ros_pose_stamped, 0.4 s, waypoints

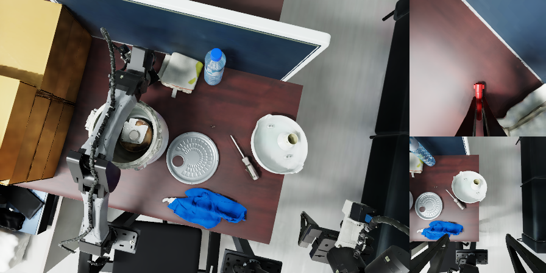R 274 -307 306, 46 1 -89, -1 -100 -2, 93. L 589 273 16, 37 23 -90, 68 -73 9, 10. Camera 375 6 836, 6 0 -100, 22 -97 1
right_pose: {position: {x: 0.2742, y: -0.3067, z: 0.3055}, orientation: {x: -0.971, y: 0.005, z: -0.239, w: 0.007}}
right_gripper: {position: 0.0932}
left_pose: {position: {x: 0.5887, y: 0.2727, z: 0.0165}, orientation: {x: -0.904, y: -0.367, z: -0.219, w: 0.037}}
left_gripper: {position: 0.0105}

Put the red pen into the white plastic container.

left_pose: {position: {x: 0.5802, y: 0.2869, z: 0.1663}, orientation: {x: -0.923, y: -0.266, z: -0.278, w: 0.012}}
left_gripper: {position: 0.0038}
